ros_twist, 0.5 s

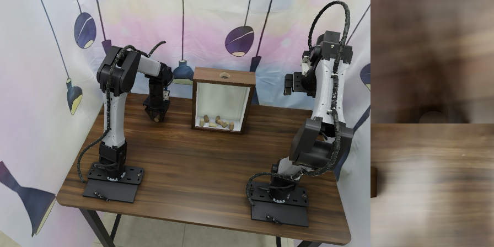R 236 -319 273, 45 1 -89, 2 -100 -1, 91. L 297 200 14, -12 3 -99, -20 -98 0, 44. Camera -491 -33 860, 67 9 -73, 14 -99 0

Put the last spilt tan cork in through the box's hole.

right_twist: {linear: {x: 0.000, y: 0.000, z: 0.000}, angular: {x: 0.00, y: 0.00, z: 0.00}}
right_gripper: {position: 0.092}
left_twist: {linear: {x: -0.006, y: 0.001, z: 0.002}, angular: {x: 0.00, y: 0.01, z: 0.01}}
left_gripper: {position: 0.000}
